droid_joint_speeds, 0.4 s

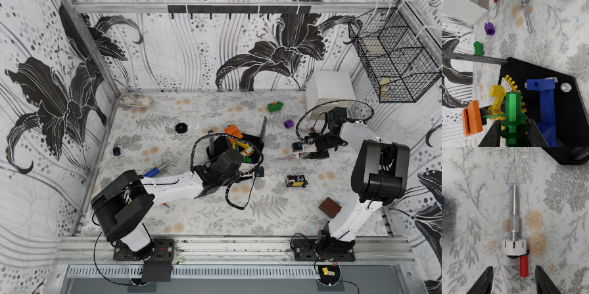R joints -9 107 70 -47 -23 -109, 359 -292 59, 16 38 -91, 96 15 24, 45. L joints -55 94 50 5 -13 53, 289 -29 118, 64 -47 -60, -69 0 -73, 25. Camera -125 39 903, 52 1 -86, 0 -100 -1

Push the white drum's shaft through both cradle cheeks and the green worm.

[0.06, 0.07, -0.08, 0.18, 0.01, 0.06, 0.50, 0.00, 0.00, 0.00, 0.00, 0.00, 0.00, 1.00]
